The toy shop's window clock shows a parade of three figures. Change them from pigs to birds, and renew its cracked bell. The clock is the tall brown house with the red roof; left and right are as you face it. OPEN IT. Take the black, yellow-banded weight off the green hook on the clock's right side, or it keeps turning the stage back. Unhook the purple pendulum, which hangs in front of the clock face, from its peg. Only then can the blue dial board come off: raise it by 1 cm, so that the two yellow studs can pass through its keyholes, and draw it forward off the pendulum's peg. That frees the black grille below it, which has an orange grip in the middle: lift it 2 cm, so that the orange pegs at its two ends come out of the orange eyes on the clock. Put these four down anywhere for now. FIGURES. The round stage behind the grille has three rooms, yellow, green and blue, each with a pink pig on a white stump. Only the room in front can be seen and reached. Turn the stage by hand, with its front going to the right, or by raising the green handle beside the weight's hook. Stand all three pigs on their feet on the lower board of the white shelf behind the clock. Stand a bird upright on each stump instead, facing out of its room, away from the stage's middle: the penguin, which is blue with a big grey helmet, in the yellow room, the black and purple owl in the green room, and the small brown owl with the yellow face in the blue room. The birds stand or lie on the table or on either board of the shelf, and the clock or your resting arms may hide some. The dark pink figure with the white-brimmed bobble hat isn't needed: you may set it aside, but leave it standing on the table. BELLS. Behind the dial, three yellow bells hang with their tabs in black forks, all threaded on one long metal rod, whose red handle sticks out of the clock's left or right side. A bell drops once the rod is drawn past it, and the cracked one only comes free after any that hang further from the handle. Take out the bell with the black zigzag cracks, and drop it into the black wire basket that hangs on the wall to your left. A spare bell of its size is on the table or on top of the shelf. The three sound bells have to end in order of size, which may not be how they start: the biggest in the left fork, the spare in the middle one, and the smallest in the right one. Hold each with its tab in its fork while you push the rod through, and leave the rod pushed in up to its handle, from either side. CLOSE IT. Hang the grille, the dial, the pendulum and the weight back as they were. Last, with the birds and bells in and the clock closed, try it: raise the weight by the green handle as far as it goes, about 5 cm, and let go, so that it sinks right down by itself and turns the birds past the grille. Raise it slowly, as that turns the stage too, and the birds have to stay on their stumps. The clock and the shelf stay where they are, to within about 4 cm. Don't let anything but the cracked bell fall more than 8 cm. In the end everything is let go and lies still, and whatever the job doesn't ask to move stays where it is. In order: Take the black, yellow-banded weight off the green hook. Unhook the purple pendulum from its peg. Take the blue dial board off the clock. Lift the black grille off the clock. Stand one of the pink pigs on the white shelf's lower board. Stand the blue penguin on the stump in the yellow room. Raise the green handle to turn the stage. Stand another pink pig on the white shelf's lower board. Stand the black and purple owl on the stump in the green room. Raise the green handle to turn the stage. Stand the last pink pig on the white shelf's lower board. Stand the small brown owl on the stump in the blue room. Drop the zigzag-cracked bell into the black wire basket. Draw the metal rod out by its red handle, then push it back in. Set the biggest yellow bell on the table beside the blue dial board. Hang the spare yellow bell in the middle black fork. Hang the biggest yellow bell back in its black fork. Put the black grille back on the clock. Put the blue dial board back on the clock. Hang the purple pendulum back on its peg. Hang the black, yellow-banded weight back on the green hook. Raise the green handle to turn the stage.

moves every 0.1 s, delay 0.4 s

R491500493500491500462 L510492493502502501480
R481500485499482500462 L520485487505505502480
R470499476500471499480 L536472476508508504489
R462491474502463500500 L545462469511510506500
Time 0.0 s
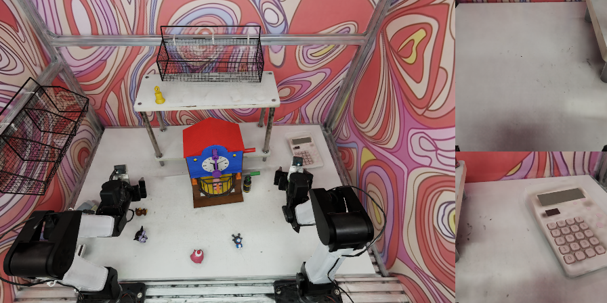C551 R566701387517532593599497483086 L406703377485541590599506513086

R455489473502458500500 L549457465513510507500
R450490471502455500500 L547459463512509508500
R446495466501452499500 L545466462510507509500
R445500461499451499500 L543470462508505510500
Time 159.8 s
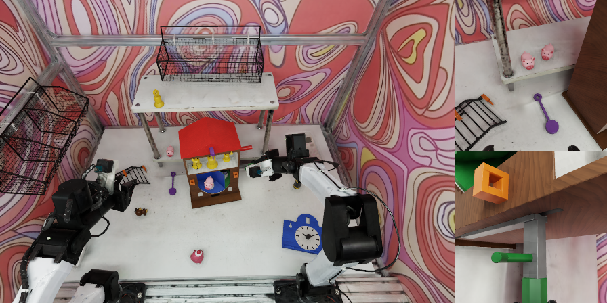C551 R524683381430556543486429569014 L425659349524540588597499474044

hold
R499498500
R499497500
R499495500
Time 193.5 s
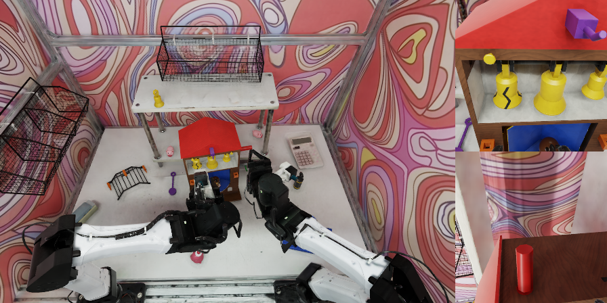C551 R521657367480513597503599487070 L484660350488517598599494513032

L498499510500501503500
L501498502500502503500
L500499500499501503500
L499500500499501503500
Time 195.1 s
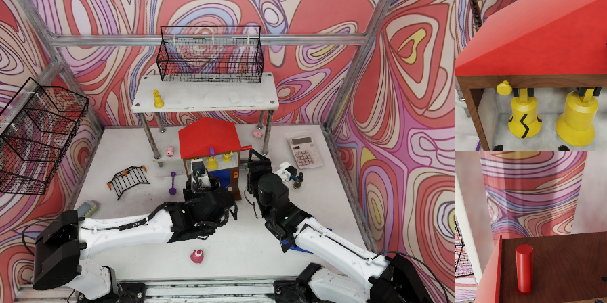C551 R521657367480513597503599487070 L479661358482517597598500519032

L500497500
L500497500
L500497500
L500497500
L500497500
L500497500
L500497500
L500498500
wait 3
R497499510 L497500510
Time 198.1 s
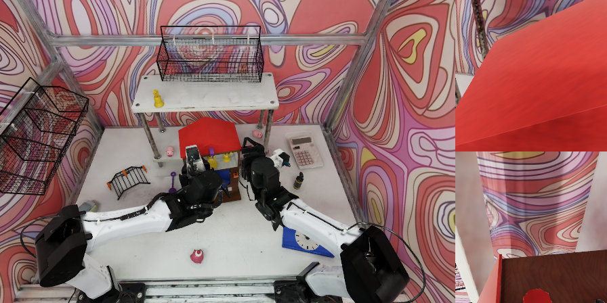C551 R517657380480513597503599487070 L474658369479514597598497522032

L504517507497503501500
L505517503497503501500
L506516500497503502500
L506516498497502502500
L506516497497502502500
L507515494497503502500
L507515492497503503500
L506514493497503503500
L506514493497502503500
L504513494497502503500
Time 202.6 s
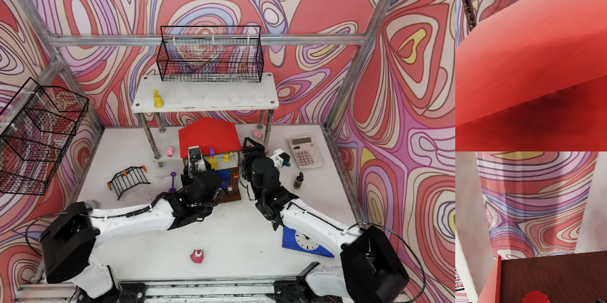C551 R517657380481513597503599487070 L475663371482517597598499519032

L500498500
L500498500
L500498500
L500498500
L500498500
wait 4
R500500500500500500460 L500499500501499500468
R500500500500500500460 L500499500501499500468
R500500500500500500460 L500499500500500500478
R500500500500500500480 L500500500500500500478
R500500500500500500490 L500500500500500500477
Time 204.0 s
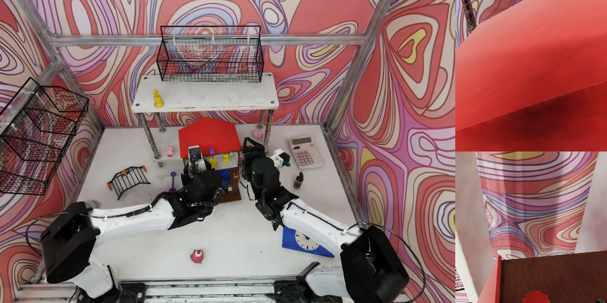C551 R517657380481513597503599487061 L475663372482517597598499519028

hold
hold
hold
hold
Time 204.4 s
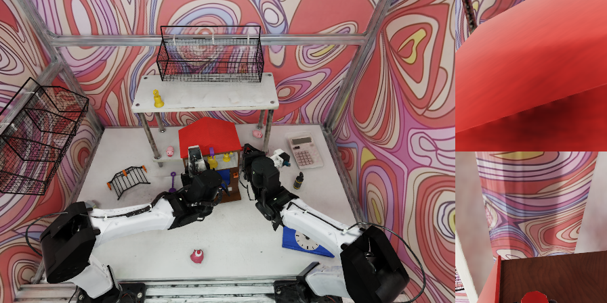C551 R517657380481513597503599487015 L475663372482517597598499519023

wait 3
R503500501
R505500501
R506500501
R509500502
R511500502
R511500502
R514500502
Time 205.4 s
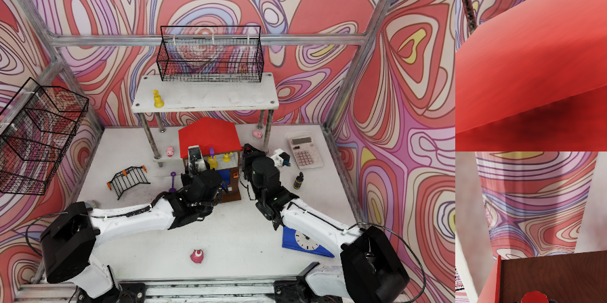C551 R517657380480514597503599487015 L475663372482517597598498519023

R517500502501503499500
R517500502501504499500
R520500503501505499500
R523500504502506499500
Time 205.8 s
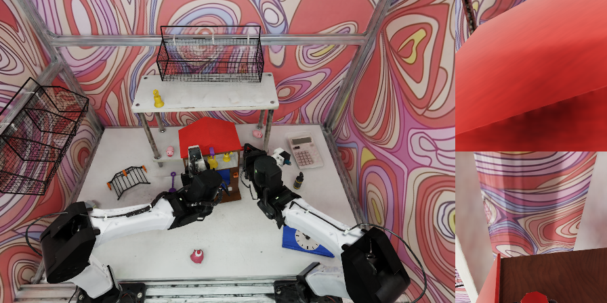C551 R517657380477514596503599486015 L475663372482517597598498519023

R524501504502507499500
R526501504502507499500
R526500504502508499500
R524500503502508499500
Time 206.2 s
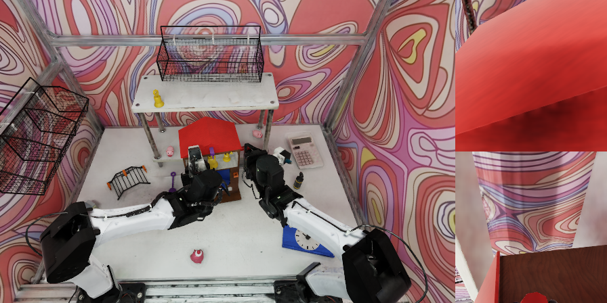C551 R518657380474515595503599485015 L475663372482517597598498519023

R522500503502508499500
R519500502502508499500
R518500502502507499500
R517500502502507499500
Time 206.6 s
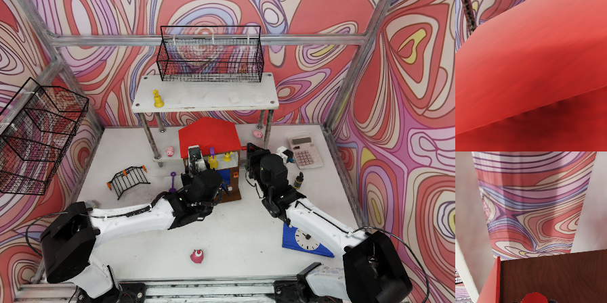C551 R520657381473515595503599486015 L475663372482517597598498519023

R517500502502507499500
R514500501501506499500
R508500500501505499500
R504501500
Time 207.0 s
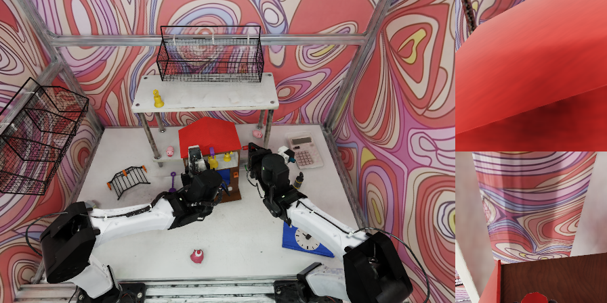C551 R521657381474515595503599486015 L475663372482517597598498519023

hold
hold
R497501499
R496501499
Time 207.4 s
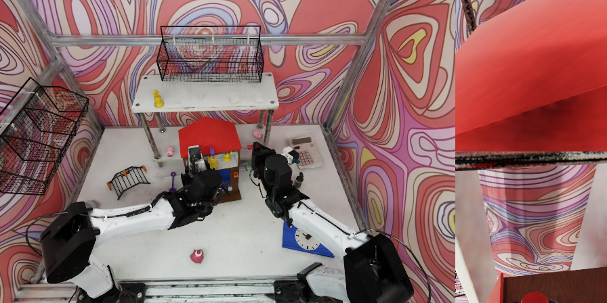C551 R525657382480513597503599487015 L475663372482517597598498519023

R496501499
R496501499
R497501499
R498501499
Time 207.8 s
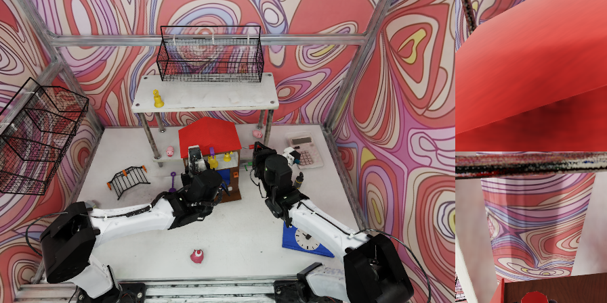C551 R526657382482513597503599487015 L475663372482517597598498519023

R498501500
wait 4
L501501494
L502503487
L504503478
L504502470
L497498458501500498490
L491492450502501495490
L465481457505499491490
L441473470507495488490
L425470484506490488490
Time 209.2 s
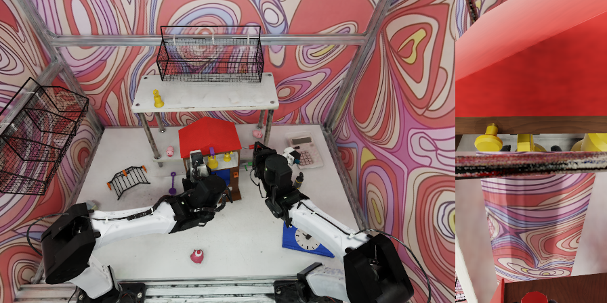C551 R526657382482513597503599487015 L476664367481517597598501519023

L422468494505486489490
L424472504501481494490
L425480509497477499490
L427484513493474502490
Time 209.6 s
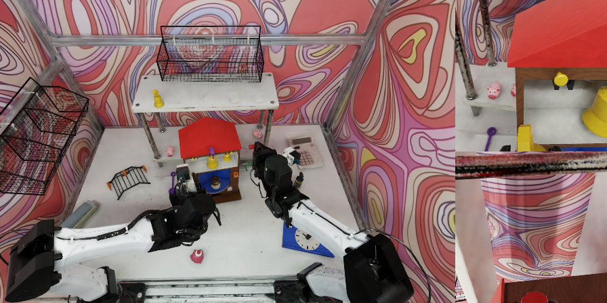C551 R526657382482513597503599487014 L467659354484515598598493517023

L428479515492473501490
L427479514492472501490
L428483514491473502490
L430486514489474502490
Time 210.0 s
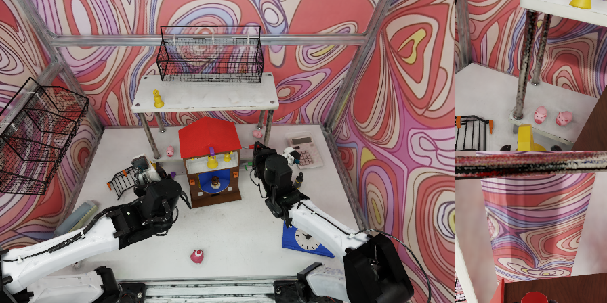C551 R526657382482513597503599487014 L442649357464515592591485538023

L432484515489475501490
L435479516490479499490
L437478517490482498490
L441475518490488497490
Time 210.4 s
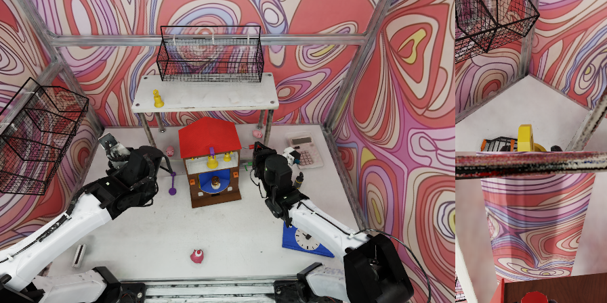C551 R526657382482513597503599487014 L417640363436519574573487567023

L444473521490492497490
L456477519490498497490
L467481517491501497490
L485492511492504497490
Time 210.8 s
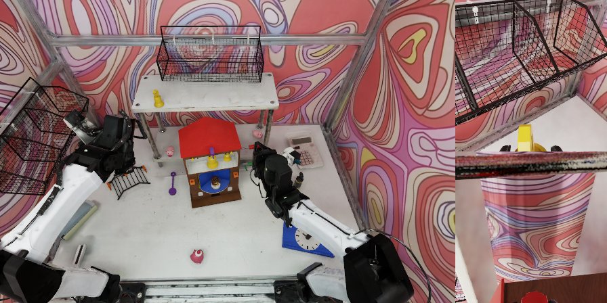C551 R526657382482513597503599487014 L393632370418525552551492585023

L497499507493505498490
L503505503494505499490
L504503502497503499490
L503502502
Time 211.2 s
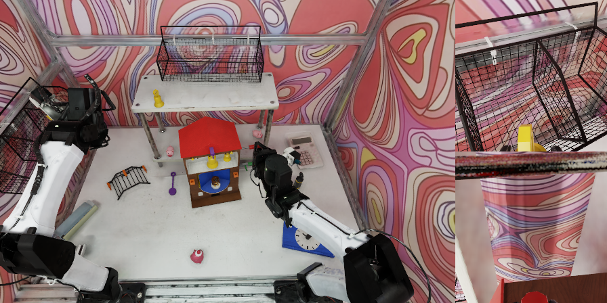C551 R526657382482513597503599487014 L377622375414530542543495590023

L502501502
L502500502
L502499502
L501499501
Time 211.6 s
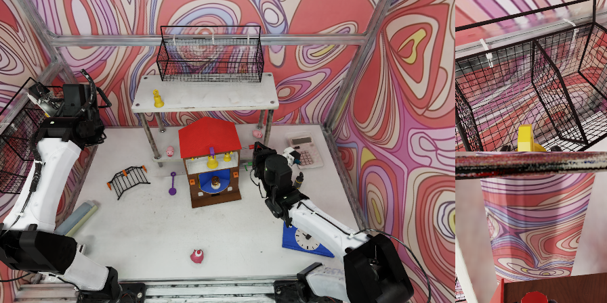C551 R526657382482513597503599487014 L376623376416532543545498589023

hold
hold
hold
L491502505500497500490
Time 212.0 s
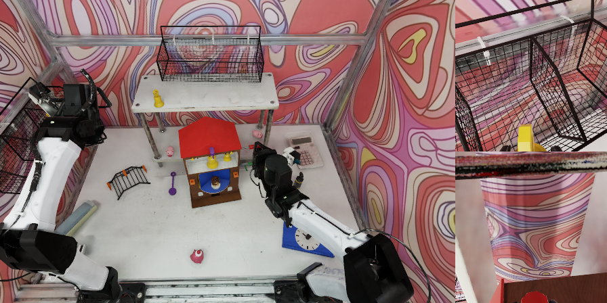C551 R526657382482513597503599487014 L377623376416533544546499589023

L482505509499494499490
L470510515499490498490
L462516516499487497490
L463522514499488497490
L468525511500490498490
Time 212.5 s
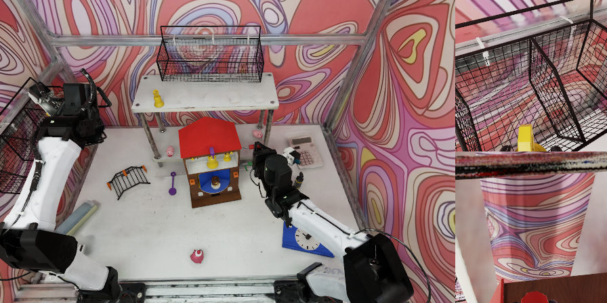C551 R526657382482513597503599487014 L376623377416533543545499589023

L477525507502494498490
L482523506504496499490
L489517504504498499490
L493508503504499500490
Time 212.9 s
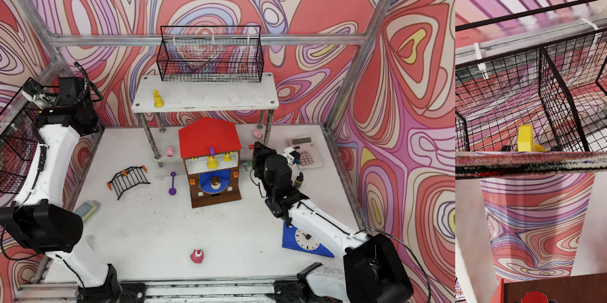C551 R526657382482513597503599487014 L365628383412536532535502594023

L496499501505499500516
L497498499504499500516
L497500498502499500514
L497500497
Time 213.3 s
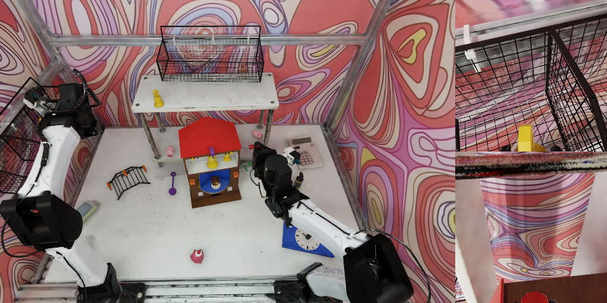C551 R526657382482513597503599487014 L360636384412538528531502595023

L497501497
L498500497
L500498497
L501497498
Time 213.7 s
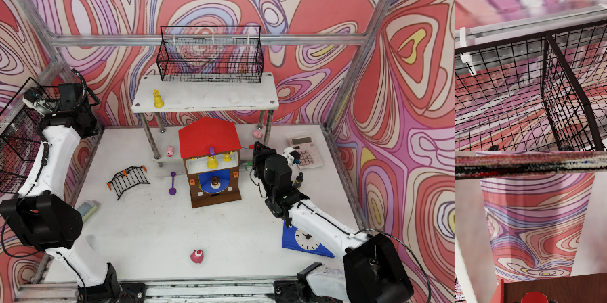C551 R526657382482513597503599487014 L360635385412537529531499595038

L501497498
L501498499
hold
hold
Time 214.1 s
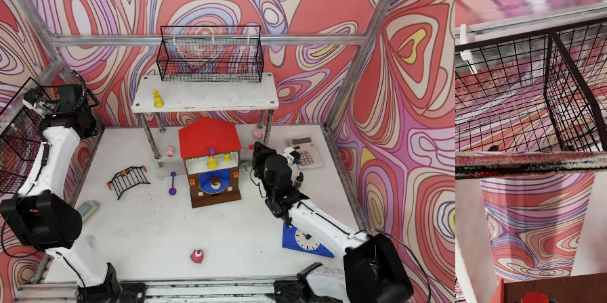C551 R526657382482513597503599487014 L359636385411537528530500595038

hold
L511493497
L522486494
L540481487500503501500
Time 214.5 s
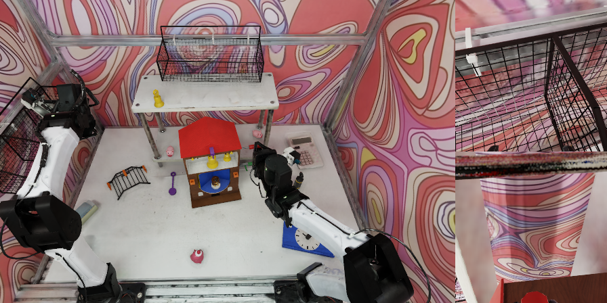C551 R526657382482513597503599487014 L359635384411536529530499595038

L555479482501507502500
L564488475500511504500
L564495470500514505500
L561505469502518506500
L559510473504520506500
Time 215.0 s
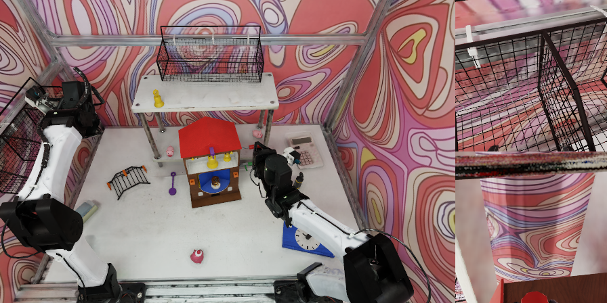C551 R526657382482513597503599487014 L367632384413537533534497594038

L559513477508524506500
L561510480511527506500
L564511481512530506500
L567509481513531506500
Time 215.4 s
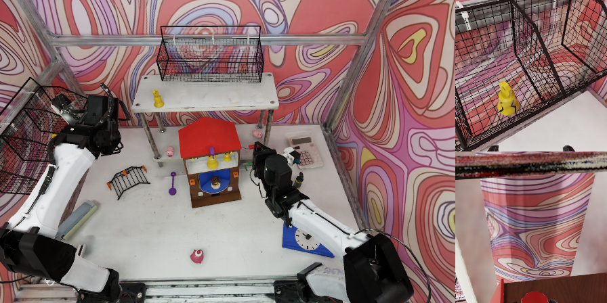C551 R526657382482513597503599487014 L389632375421535551553497585038

L570509483513532505500
L572511484513532505500
L574512488512531504500
L576513491511531503500
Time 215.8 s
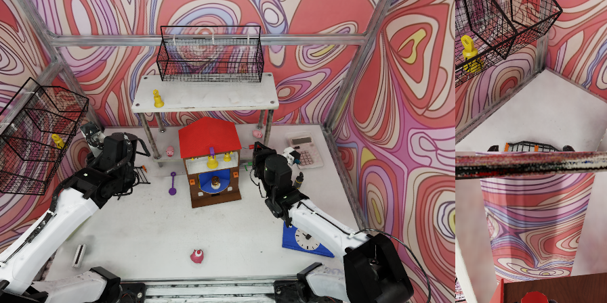C551 R526657382482513597503599487014 L410640365441527576578495563038

L578513496510531502500
L580514498509532502500
L583516501508532502500
L585517501508533501500
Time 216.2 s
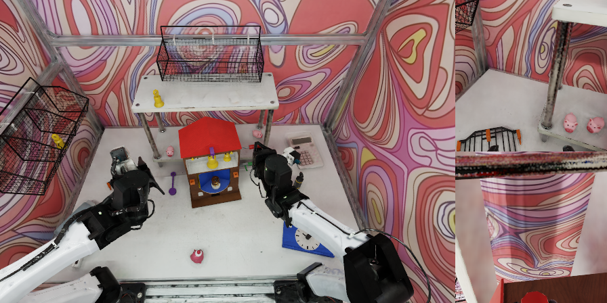C551 R526657382482513597503599487014 L433648358471517594595494530038

L585516500508533500500
L583515499509533500500
L567507508508526499500
L551500516507519498500
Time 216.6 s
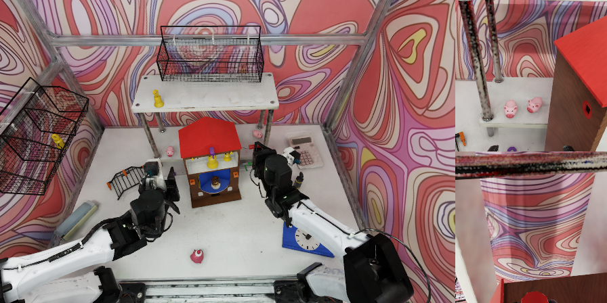C551 R526657382482513597503599487014 L456657356501511599600497500038

L532491514506512497500
L520483510506507496500
L513483504505504496500
L510488503504503498500
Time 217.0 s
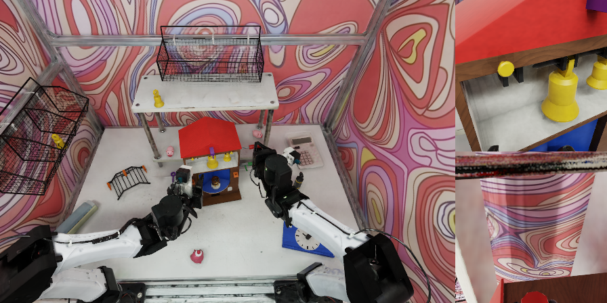C551 R526657382482513597503599487014 L477666358528510596596501472038

L509491503503502499500
L508493503502502499500
L507495503
L504498501
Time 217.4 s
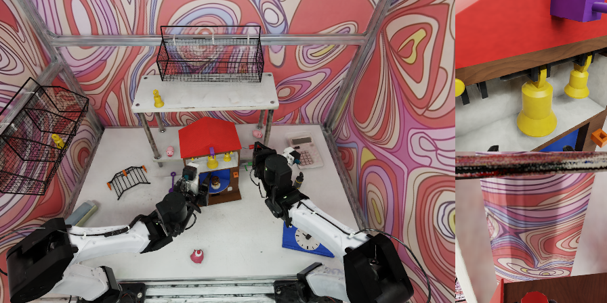C551 R526657382482513597503599487014 L482665360534506594594499466038

hold
hold
hold
L504502510
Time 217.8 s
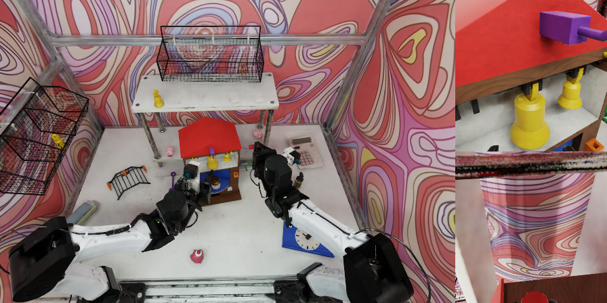C551 R526657382482513597503599487014 L484663361535504593594499465038

L507503520
L509504527
L509503526
L510500523
L510498522
